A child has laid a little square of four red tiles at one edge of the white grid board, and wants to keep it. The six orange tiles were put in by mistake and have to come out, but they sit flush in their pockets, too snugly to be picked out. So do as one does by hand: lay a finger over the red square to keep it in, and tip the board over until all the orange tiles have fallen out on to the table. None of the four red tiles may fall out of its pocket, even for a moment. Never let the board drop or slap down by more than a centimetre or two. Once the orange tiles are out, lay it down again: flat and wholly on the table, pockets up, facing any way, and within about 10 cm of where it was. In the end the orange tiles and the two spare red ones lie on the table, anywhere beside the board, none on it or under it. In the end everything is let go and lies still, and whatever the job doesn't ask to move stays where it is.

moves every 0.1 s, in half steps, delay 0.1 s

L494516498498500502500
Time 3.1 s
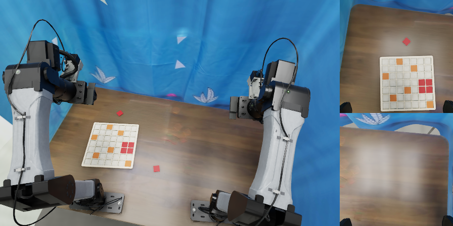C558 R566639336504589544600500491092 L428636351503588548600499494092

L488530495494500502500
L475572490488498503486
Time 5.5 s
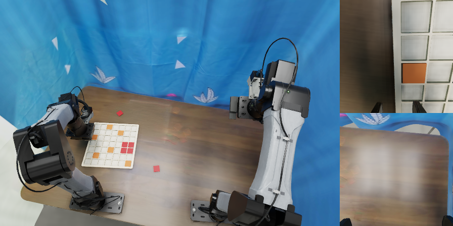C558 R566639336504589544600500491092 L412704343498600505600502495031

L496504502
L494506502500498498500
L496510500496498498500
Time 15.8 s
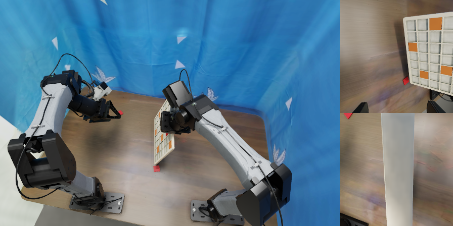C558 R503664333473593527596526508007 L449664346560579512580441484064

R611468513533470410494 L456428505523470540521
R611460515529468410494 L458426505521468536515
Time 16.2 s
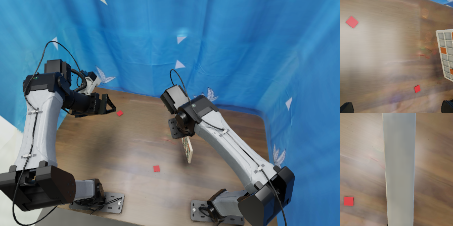C558 R520662332511593535594478527007 L443648346540585533591461488090

R595438519520468417494 L476436504507480517500
R583436520518472423494 L480452504503486512500
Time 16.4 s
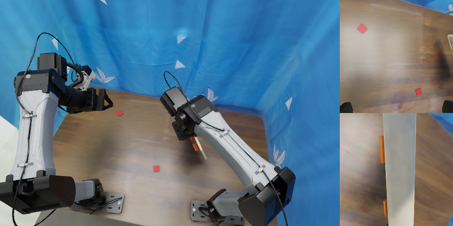C558 R526660332522590538587464533007 L442643346536585537593465490091

R563444517515478441494 L486476505497490508500
R549450516514484453494 L489494509498494506500
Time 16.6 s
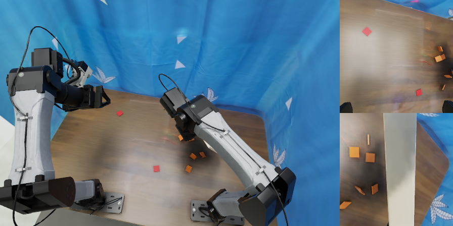C558 R531657333533585542578450539007 L441638346534585540594467491091

R533460513512492469494 L491508511494494504500
R525466508510496477494 L491512511494494504500
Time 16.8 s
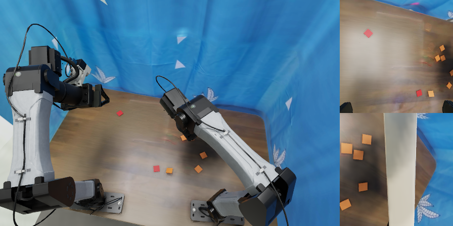C558 R533656334539581544571443541007 L441637345533585541594468491091

R519472508509498485494 L491512511494494504500
R515474507509498487494 L493510511494496504500
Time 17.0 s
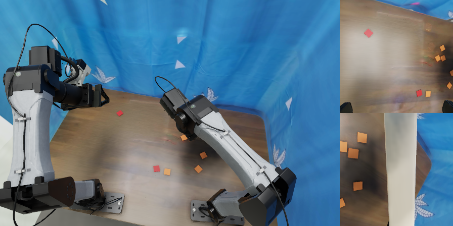C558 R534655334540580545569441542007 L441637346533585541594468492091

R514476505509500489494 L495508510494496502500
R514476505509500489494 L496504506
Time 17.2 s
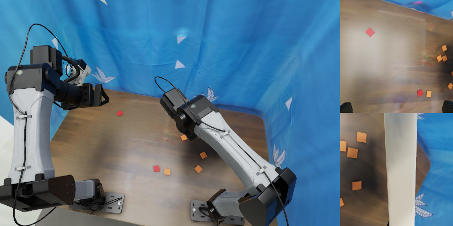C558 R534654334541579545568441542007 L440638346532586540595468493091

R512480505509500491494
R510486505507500492494
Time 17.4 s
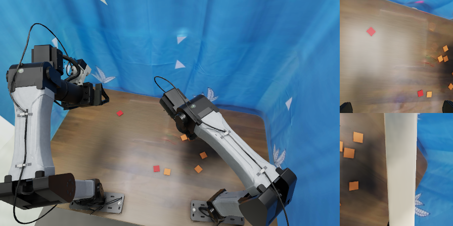C558 R535653335542578547567438541007 L440639347531587539595469494091

R506492502
R502496500
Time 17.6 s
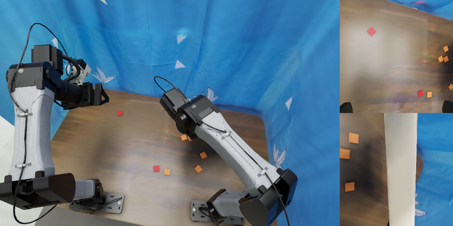C558 R536652335544576548566436540007 L440639347531587539595469495091

hold
hold
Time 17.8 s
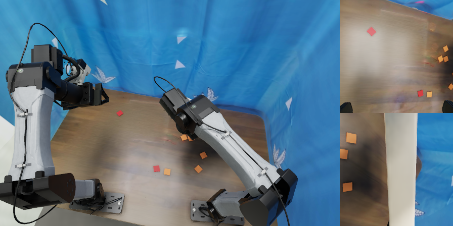C558 R536652335545575548565436540007 L440639347531587539595469495091

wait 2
R483504509501504510494
R469506516502506520494
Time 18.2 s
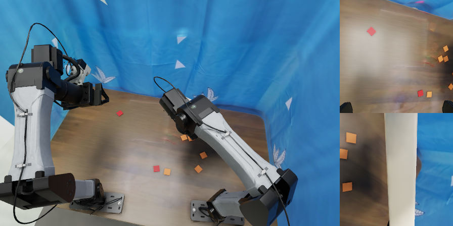C558 R536651335545575549565435540007 L440639347531587539595469495091

R423514536505512544494
R380526553505516565494
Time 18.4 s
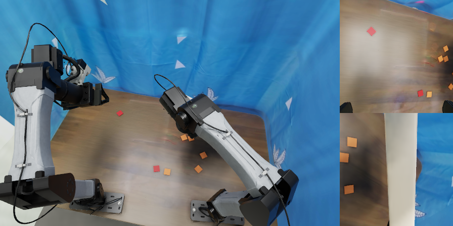C558 R534650337541576550569438537007 L440639347531587539595469495091

R343532560499518584494
R325530553495520596494
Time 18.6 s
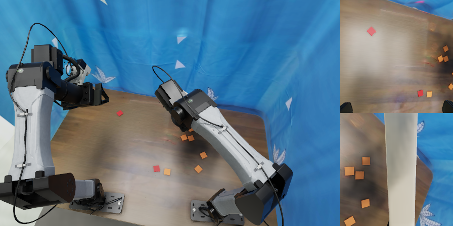C558 R525650342530579553580448532007 L440639347531587539595469495091

R312524544488520605494
R303520533481518609494
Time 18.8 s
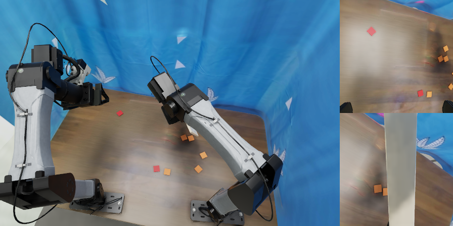C558 R512651348513583554591468527007 L440639347531587539595469495091

R302534515473512612494
R301548501465508614494
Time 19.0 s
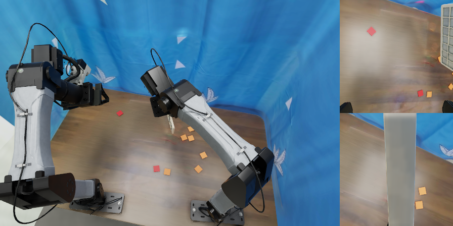C558 R497651352492583555597494523007 L440639347531587539595469495091

R319574476454500607494
R337606455442492596494
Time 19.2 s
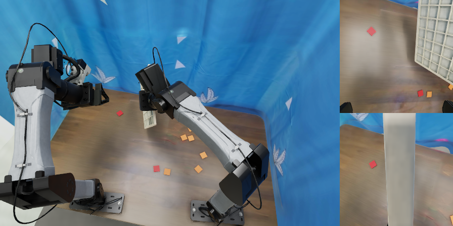C558 R481650356467576556594525521007 L440639347531587539595469495091

R358622437437484583494
R376620424436478577494
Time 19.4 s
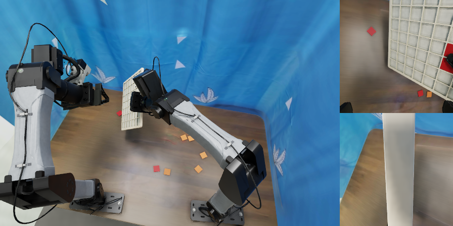C558 R469655355448568551584550520007 L440639347531587539595469495091

R397616412436472569494
R415616403437468561494
